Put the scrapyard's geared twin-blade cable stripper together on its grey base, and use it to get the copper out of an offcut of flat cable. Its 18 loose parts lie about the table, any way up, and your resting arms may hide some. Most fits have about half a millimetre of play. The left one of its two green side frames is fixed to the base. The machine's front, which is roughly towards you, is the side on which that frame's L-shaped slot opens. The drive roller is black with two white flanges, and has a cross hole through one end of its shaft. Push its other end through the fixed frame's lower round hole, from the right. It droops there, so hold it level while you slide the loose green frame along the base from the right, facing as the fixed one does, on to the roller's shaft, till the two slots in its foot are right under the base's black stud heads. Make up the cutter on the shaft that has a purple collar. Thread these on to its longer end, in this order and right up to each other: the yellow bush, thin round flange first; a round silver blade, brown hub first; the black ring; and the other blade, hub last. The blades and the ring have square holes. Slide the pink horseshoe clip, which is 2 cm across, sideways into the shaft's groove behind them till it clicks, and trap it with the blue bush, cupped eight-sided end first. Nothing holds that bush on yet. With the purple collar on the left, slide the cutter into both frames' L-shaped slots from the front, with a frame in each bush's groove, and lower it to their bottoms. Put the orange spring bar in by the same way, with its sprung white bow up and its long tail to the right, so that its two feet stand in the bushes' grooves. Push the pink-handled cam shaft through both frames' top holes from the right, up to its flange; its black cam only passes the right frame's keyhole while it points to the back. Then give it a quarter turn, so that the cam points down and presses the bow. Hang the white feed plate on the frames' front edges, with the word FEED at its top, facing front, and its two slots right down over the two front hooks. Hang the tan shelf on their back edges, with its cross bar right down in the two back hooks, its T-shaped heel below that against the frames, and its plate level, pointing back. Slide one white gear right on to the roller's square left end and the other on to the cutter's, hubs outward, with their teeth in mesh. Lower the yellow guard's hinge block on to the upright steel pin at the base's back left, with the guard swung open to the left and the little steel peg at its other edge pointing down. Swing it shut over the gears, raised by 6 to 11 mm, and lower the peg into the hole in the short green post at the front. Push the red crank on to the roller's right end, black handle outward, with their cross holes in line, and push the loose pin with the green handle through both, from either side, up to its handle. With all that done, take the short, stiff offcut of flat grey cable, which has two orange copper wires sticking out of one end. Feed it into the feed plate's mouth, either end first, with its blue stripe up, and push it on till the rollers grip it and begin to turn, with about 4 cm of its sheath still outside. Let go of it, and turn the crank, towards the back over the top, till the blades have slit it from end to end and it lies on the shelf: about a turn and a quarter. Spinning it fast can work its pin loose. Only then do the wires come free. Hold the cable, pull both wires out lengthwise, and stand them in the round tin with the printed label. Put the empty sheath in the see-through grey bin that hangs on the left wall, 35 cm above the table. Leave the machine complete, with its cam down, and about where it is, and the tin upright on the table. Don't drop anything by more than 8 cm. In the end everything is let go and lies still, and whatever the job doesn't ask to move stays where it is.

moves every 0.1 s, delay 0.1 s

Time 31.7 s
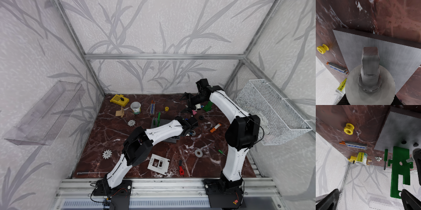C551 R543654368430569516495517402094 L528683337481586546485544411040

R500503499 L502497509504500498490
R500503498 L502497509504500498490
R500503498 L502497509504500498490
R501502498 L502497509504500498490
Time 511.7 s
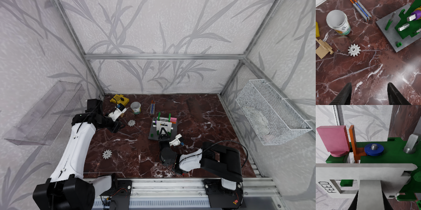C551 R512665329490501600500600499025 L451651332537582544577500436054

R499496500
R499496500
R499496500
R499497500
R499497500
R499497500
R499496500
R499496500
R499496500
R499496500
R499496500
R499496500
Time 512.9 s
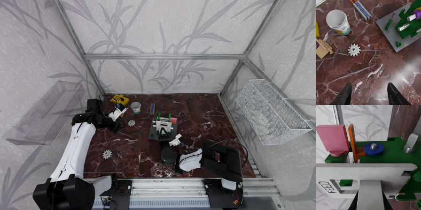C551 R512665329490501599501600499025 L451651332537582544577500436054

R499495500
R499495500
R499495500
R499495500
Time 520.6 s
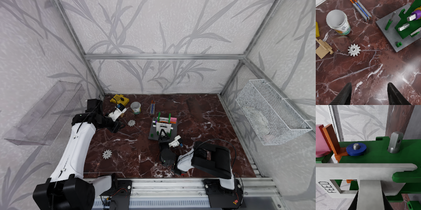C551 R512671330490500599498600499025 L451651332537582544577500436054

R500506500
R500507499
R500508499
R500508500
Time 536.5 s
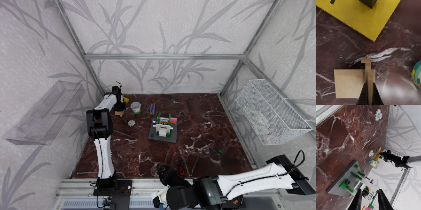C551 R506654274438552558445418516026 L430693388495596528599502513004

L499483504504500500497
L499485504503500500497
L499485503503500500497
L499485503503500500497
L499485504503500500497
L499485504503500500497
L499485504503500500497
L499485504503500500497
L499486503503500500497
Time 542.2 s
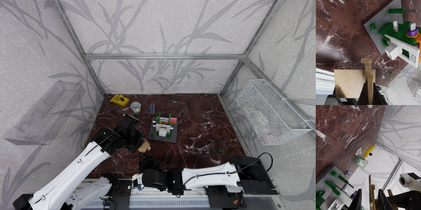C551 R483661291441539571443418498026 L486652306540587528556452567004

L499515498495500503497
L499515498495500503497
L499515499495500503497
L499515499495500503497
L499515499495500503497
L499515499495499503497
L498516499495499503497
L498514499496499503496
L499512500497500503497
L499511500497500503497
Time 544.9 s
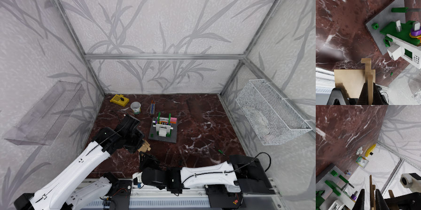C551 R482663294444539573441420498017 L485654305540588526557454568004

R492496506 L499509500498500502497
R492496505501499501500 L499507500
R491498505 L499504500
R493499503
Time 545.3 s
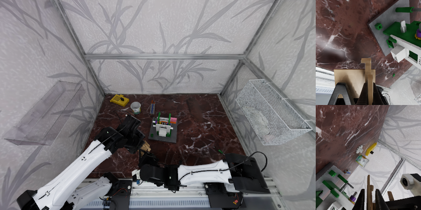C551 R481663297445539574440420497017 L485656305538589524557457570004

R492499502
R491499503
R491499502
R492499501
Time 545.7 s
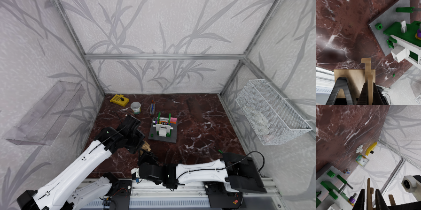C551 R480664298445538574440420497017 L485656305538589524557457570004

R494498498
R494497497
R494497497
R495497497
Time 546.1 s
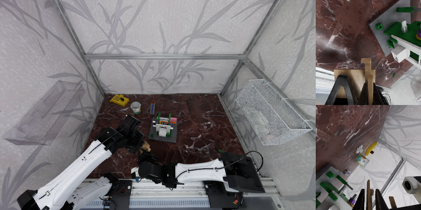C551 R480664299445538574440420497017 L485656305538589524557457570004

R495497497
R495497497
R495497497
R495497497
R495497498
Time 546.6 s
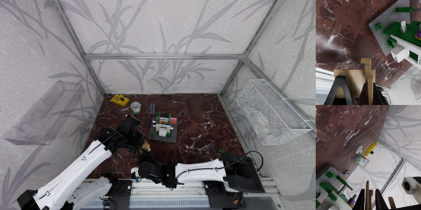C551 R479664298444538574440420497017 L485656305538589525557456569004

R497498498
R498499499
R498499499
R498499499
R498499499
R498499499
R498498499
R498498499
R498498499
R499498499
R499498499
R499498499500500500483
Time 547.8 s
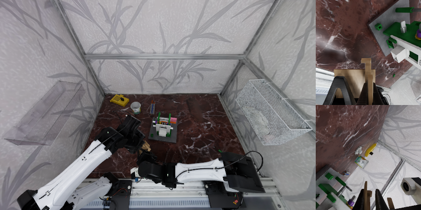C551 R479664298444539573440420497017 L485656305538589525558456569004

R499498499500500500483
R497493499500500503495
R497493498
R497493498
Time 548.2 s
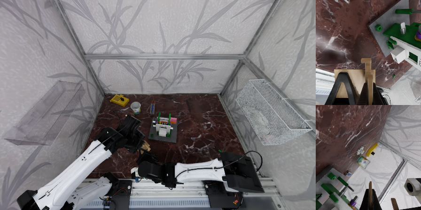C551 R479665299445540574440420498004 L485656305537589525557456569004

R497493498
R497493498
R497493498
R497493498
R497493499
R497494500
R498494500
R498493500
R497494499
R498494500
R498494500
R498493500
R497493499
R498494499
R498494500 L500503500499500501514
R498494500 L500506500498500502510
R498494500 L499507500498500502507
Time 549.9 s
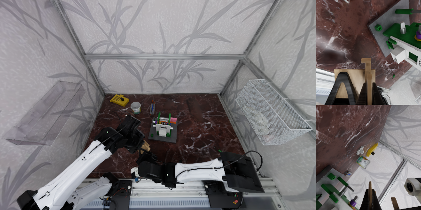C551 R479664299444539573440420497004 L485657305538589524557457570015

R500497500 L498505501
L498503501
R501498500 L498503501
L498503501
L498503501
L498503501
L498503501
L498503501
L498503501
R501498500 L498503500
R501498500 L498502500
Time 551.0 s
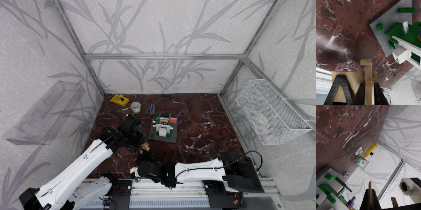C551 R479664299444539573440420497004 L485657305537590523558458570014

R501498500 L498502500
R501498500 L498502500
R501498500 L498502500
R501498500 L498502500
R501497500 L498502500
R501497500 L498501500
R501498500 L498501500
R501498500 L498501500
R501498500 L494492497
R500497500 L490483495
R501498500 L487475492
R501499500 L487469491
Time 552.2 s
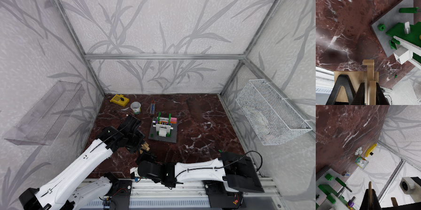C551 R478663299443538573442419497004 L484655304536591522558460570014

R503501500 L490474493
R503502500 L493482494
R504503500 L495488495
R504503500 L497488497
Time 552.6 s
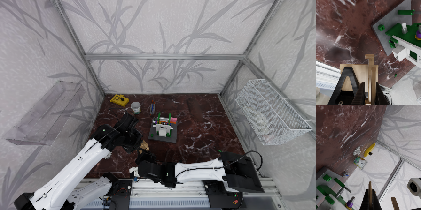C551 R478663299443538573442418497004 L482653304535591522559460570014

R504503500 L497488497
R504503500 L497488497
R504503500 L497488497
R504503501 L497488497
R504503500 L498488497
R504503501 L498489498
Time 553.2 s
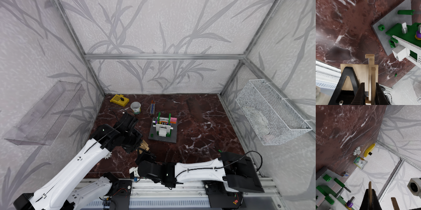C551 R478663299443537573442419497004 L481651303535591523559460570014

R504503501 L499493499
R503503501 L500495500
R503503501 L501496500
R503503501 L501496500
R503503501 L500496500
R503503501 L501496500
R503503500 L501496500
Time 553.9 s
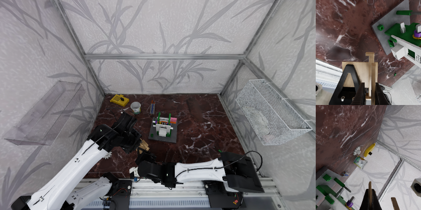C551 R478663299443538573441419497004 L481651303535591523559460570014

R503502501 L501496500
R502501501 L501496500
L501496501
L501496501
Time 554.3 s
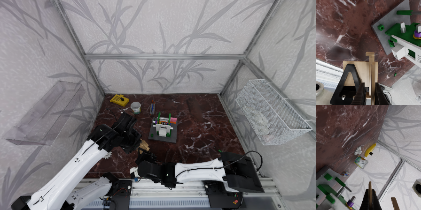C551 R478664299444538573441420497004 L481651303535591523559460570014

L501496501
L501496501
L488492510504495503540
L474488519508489506540
L467486537511483507522
L466487549512479507500
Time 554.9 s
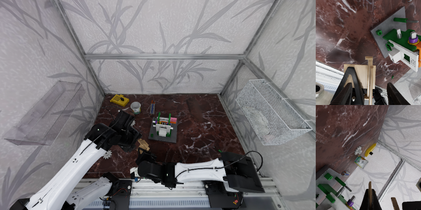C551 R479664299444539573440420497004 L476648307531590530553458573053

L491494560510483499500
L516502568508488490500
L536508571507491482500
L544507573507492476500
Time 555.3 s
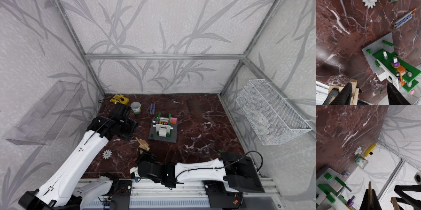C551 R479664299444539573441420497004 L476650327529588539539452579054

R499493503494500507497 L548507572508493472500
R499485507488501515497 L549508572508494470500
R498475510481501523497 L547510567507496470500
R498470514476502528497 L544512562505497470500
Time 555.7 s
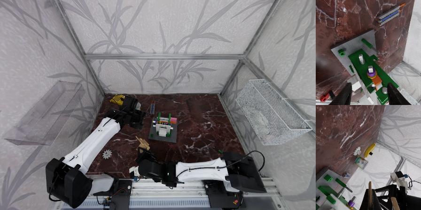C551 R479659300441538572450414504004 L487655345544578544524443579054

R498469513474501530497 L537511550504498474500
R496470509472499531497 L531508541504499477500
R496467506471497531497 L522501526504500483500
R497464505471497532497 L514498515504500488500
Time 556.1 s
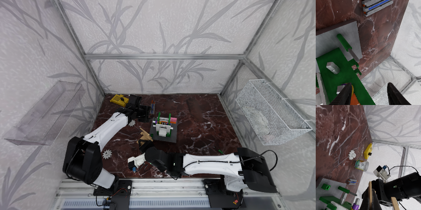C551 R481648307432535564482407531004 L496659358559566546510438578054

R499461504470496532497 L508498507502500493500
R500458503470496532497 L505501504501500495500
R502455502470494532497 L504503503500500496500
R503453500470493532497 L504503502500500497500
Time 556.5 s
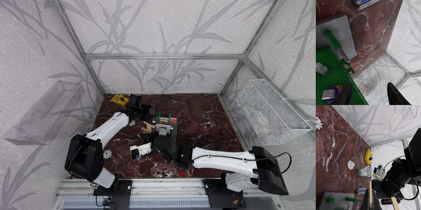C551 R483638310424530558507415553004 L497658359561564547508436576054

R506450499469492532497 L503504502
R508449498469491532497 L503505502
R507451501468491531497 L503504502
R506455505468491531497 L503505502
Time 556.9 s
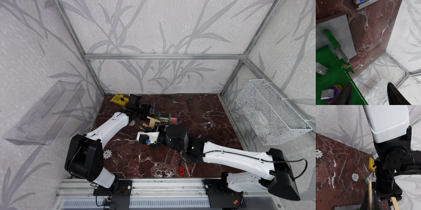C551 R489624313415520549529439574004 L497658359561564547508436576054

R503461512467492530497 L503505502
R501466518467493529497 L503505502
R501466523467493529497 L503505502
R501466527468492530497 L503505502
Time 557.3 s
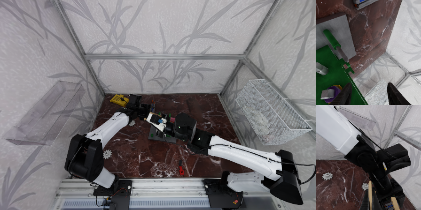C551 R493614321411509544542481589004 L498657359561563547508436576054

R502473533467491529497 L503505501
R504480536467490527497 L502505501
R505485542466490526497 L501503500
R506488546466490526497
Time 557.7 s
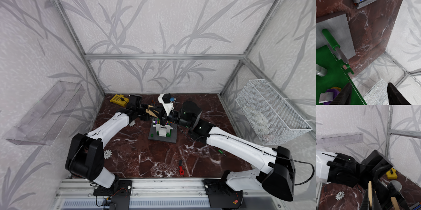C551 R498611336409500542541522589004 L498658359562563547507436576054

R507497554468490525497
R509505559469490524497
R515514560470490522497
R520517559472490521497
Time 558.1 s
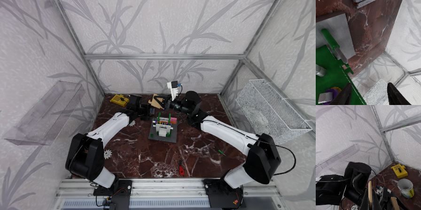C551 R504616358409494542531559574004 L498659359562563547506436576054

R525519552473489520497
R528522549475489519497
R522536538475486515498
R516549529474484513498
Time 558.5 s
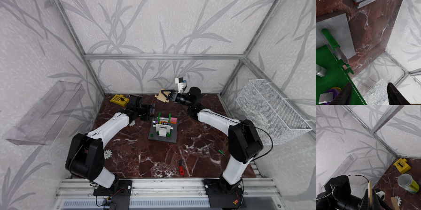C551 R513625374410491542518581557004 L498659359562563547506436577054

R504563514473481509498
R497571503474479507497
R495573494475479505497
R496573489476480504498
